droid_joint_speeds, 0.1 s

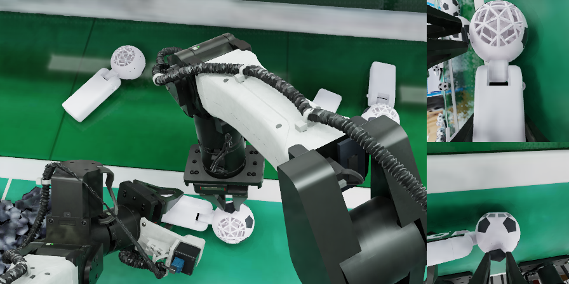R joints 34 114 89 -81 0 35, 259 -2 81, -21 -14 -97, -2 -99 14, 17. L joints 2 67 13 9 36 104, 258 85 47, 58 -57 -58, -60 18 -78, 44. Camera -20 -5 709, 52 5 -85, 10 -100 0

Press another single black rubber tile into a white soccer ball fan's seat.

[0.00, -0.11, -0.08, 0.08, 0.00, 0.00, 1.00, 0.00, 0.00, 0.00, 0.00, 0.00, 0.00, 1.00]
